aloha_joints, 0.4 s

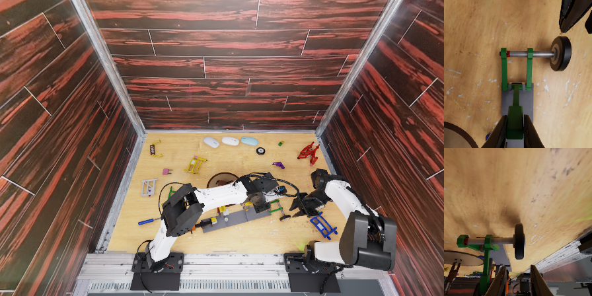R joints -9 79 47 -68 -24 64, 179 -264 91, -10 43 -90, -97 -25 -1, 28. L joints -62 118 92 -38 6 12, 214 -140 94, 11 -43 -89, -97 -25 0, 16. Camera -114 51 911, 62 0 -78, 0 -100 0
[-1.088, 2.058, 1.606, -0.655, 0.104, 0.203, 0.17, -0.153, 1.386, 0.825, -1.191, -0.420, 1.119, 0.30]

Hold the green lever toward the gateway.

[-1.100, 2.123, 1.738, -0.783, 0.084, 0.201, 0.01, -0.154, 1.383, 0.825, -1.191, -0.414, 1.118, 0.30]
